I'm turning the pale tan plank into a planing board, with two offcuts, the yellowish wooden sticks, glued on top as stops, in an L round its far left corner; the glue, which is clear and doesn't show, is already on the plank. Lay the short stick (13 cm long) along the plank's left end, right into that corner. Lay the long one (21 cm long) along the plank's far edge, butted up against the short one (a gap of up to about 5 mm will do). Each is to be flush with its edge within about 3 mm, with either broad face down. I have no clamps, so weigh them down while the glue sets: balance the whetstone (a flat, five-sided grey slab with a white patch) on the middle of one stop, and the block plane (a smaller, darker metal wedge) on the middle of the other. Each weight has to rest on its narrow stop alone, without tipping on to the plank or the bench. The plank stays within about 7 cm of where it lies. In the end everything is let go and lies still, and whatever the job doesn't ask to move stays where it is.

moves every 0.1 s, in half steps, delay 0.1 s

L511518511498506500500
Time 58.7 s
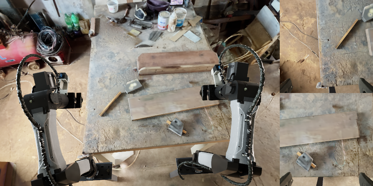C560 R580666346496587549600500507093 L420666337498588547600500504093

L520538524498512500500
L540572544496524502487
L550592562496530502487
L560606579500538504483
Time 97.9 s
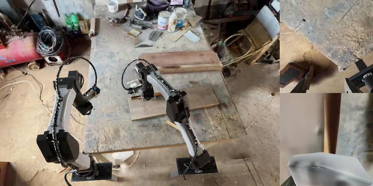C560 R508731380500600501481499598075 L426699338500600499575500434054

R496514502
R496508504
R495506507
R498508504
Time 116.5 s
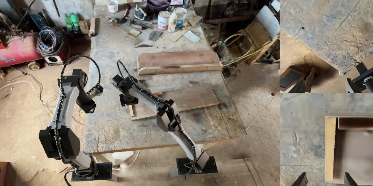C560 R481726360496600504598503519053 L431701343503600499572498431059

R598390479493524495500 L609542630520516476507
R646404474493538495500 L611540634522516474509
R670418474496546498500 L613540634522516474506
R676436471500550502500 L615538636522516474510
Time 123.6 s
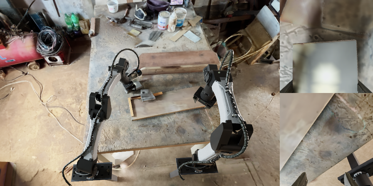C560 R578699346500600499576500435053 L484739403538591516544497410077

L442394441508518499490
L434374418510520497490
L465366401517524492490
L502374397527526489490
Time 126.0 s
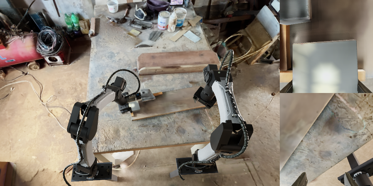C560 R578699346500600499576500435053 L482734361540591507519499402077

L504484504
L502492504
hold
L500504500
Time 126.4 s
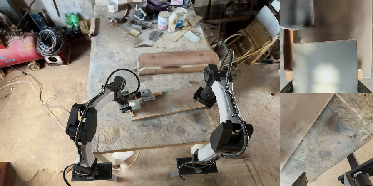C560 R578699346500600499576500435053 L483731361542590510519501402077

L500504500
L500504500
L500504500
L500504500
L500504500
L498504500
L500504500
L500504500
L498506500
L498510500
L498514502
L498520502
L498524500
L496528498
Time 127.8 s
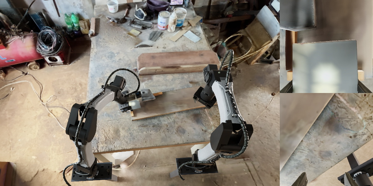C560 R578699346500600499576500435053 L483731362543590511519503402077

L496532496
L496532496
L496530496
L496526496
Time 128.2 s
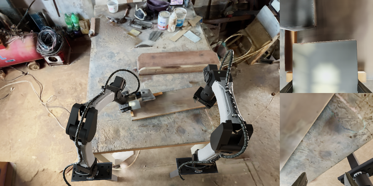C560 R578699346500600499576500435053 L483732362543590511519503402077

L496524496
L496524496
L495524494
L495520494
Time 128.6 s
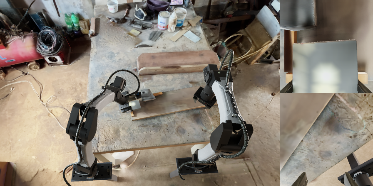C560 R578699346500600499576500435053 L483733362543590511519503402077

L496514496
L498504500
hold
hold
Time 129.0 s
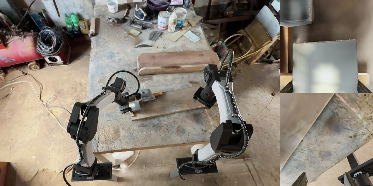C560 R578699346500600499576500435053 L483735362542590509519501402077

L500500500500502500517
L500500500500502500517
L500500500500502500516
L496502496
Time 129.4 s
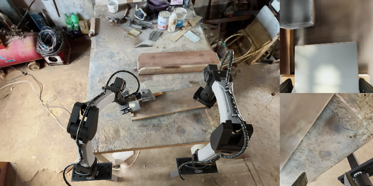C560 R578699346500600499576500435053 L483735362544589510519502402092

L493504495
L493504495
L493502495
L493500495
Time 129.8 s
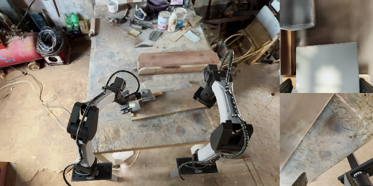C560 R578699346500600499576500435053 L483734362544589510518502402093

L495484494
L496470496
L496444496
L496424496
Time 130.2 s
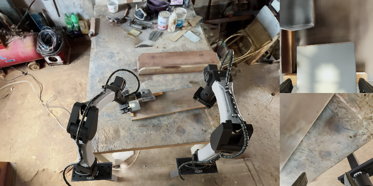C560 R578699346500600499576500435053 L483732362543590509518501402093

L493402495
L493390491
L461392471493490511500
L429400450484484520500
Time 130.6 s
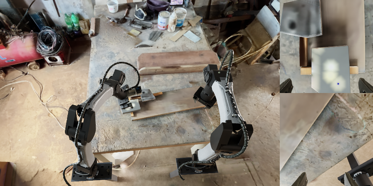C560 R578699346500600499576500435053 L484718364544589510518503402093

L387432426477474532500
L361460413472466543500
L348482402470462547500
L346494400471460551500
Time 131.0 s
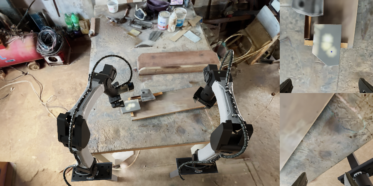C560 R578699346500600499576500435053 L469706358532594510529500404093

L354500403472462549500
L365500410476464546500
L397502427481472538500
L422506441485478532500
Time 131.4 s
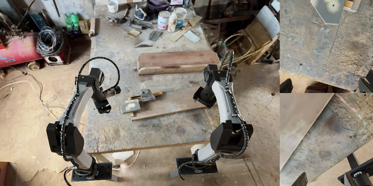C560 R578699346500600499576500435053 L448704347511599504547499412093

L454508460490486521500
L471508471491492515500
L482506478495494511500
L486504481495494509500
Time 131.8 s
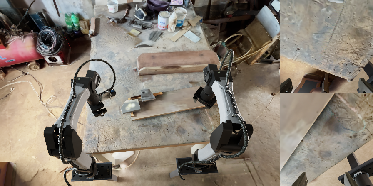C560 R578699346500600499576500435053 L442704343503600501552500414093

L488504481495496507500
L490504481495496507500
L492502483496496504500
L495500488
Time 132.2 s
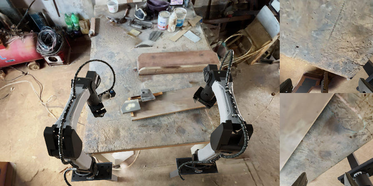C560 R578699346500600499576500435053 L441705342501600500553499415093

L497498494
hold
hold
hold
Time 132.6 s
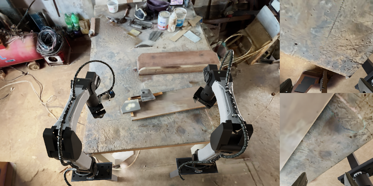C560 R578699346500600499576500435053 L440704341500600500554500416093

hold
hold
hold
hold
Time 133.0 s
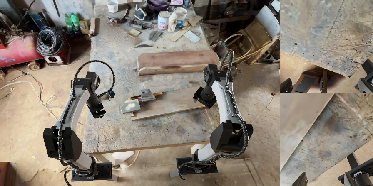C560 R578699346500600499576500435053 L440704341500600499554500416093

hold
hold
hold
hold
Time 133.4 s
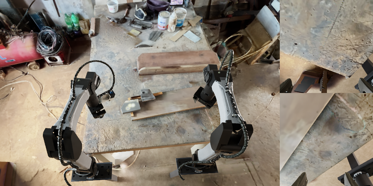C560 R578699346500600499576500435053 L440704341500600499554500416093

hold
hold
hold
hold
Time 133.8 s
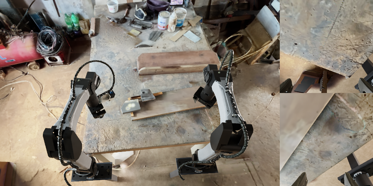C560 R578699346500600499576500435053 L440704341500600499554500416093

done
